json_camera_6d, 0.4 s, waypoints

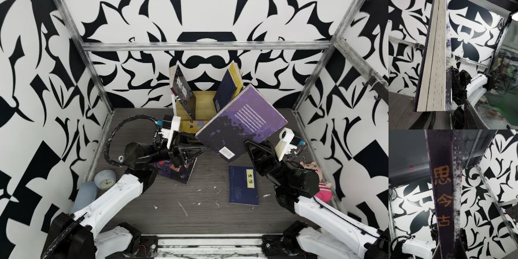R 154 37 563, -73 -62 -28, 11 -51 85, 9. L 25 45 577, 96 -18 -23, -9 57 -82, 33. Camera 891, 0 -62 -78
{"right": {"position": [0.154, 0.037, 0.563], "rotation": [0.670, -0.596, -0.443, 0.109, -0.512, 0.852], "gripper": 0.009}, "left": {"position": [0.025, 0.045, 0.577], "rotation": [-0.277, -0.805, -0.525, -0.092, 0.566, -0.819], "gripper": 0.033}}

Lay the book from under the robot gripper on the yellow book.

{"right": {"position": [0.148, 0.047, 0.568], "rotation": [0.635, -0.624, -0.456, 0.096, -0.522, 0.847], "gripper": 0.000}, "left": {"position": [0.023, 0.041, 0.578], "rotation": [-0.286, -0.821, -0.494, -0.092, 0.537, -0.839], "gripper": 0.033}}
